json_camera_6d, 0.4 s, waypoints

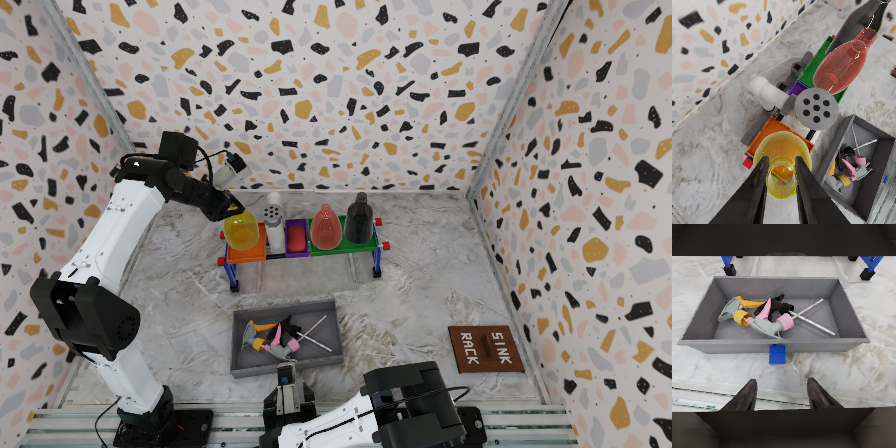R -99 368 734, -11 -24 97, 99 -11 9, 55. L -239 -43 798, 48 19 86, 65 58 -49, 26. Camera 873, 1 -64 -77
{"right": {"position": [-0.099, 0.368, 0.734], "rotation": [-0.087, -0.966, -0.245, 0.990, -0.112, 0.088], "gripper": 0.055}, "left": {"position": [-0.239, -0.043, 0.798], "rotation": [0.588, -0.793, -0.157, 0.651, 0.579, -0.491], "gripper": 0.026}}

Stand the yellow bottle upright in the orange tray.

{"right": {"position": [-0.099, 0.368, 0.733], "rotation": [-0.086, -0.966, -0.245, 0.990, -0.111, 0.089], "gripper": 0.056}, "left": {"position": [-0.237, -0.038, 0.805], "rotation": [0.586, -0.796, -0.153, 0.655, 0.577, -0.488], "gripper": 0.014}}
